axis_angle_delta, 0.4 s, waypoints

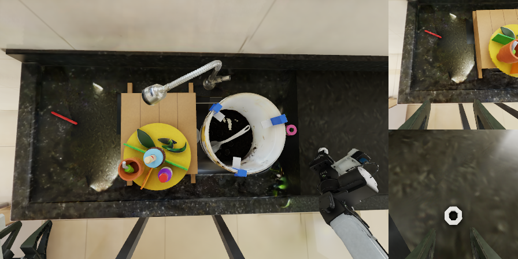R 406 -534 45, 52 -49 -70, -68 -73 0, 48. L 289 309 262, 57 -1 -82, -2 -100 0, 60. Camera 459 -10 692, 8 -7 -99, -1 -100 6

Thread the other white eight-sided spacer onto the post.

right position: 1.9 -1.9 -2.9; rotation: 0.61 0.59 0.53 0.8; gripper: 4.8
left position: 0.0 0.0 0.0; gripper: 6.0
